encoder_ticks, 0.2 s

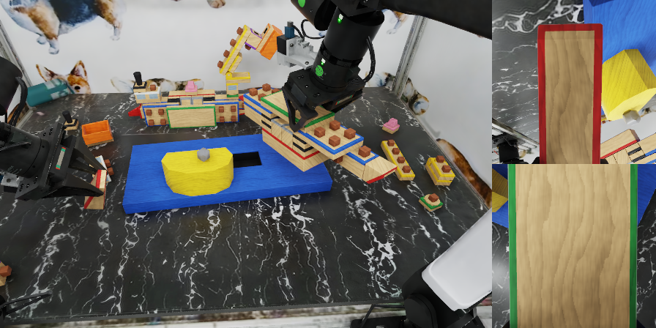R joints 25 84 86 -74 -1 -2, 282 -169 208, 27 13 -95, 49 -87 2, 64. L joints -8 59 48 -56 32 -98, 204 181 153, 26 -58 -77, 95 -1 33, 32. Camera -158 -35 505, 74 -4 -67, -6 -100 0
2329,3003,3025,1209,2042,2021,64,1955,2720,2597,1416,2414,930,32

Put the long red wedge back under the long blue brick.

2329,3003,3025,1209,2042,2021,24,1896,2696,2622,1503,2246,919,0
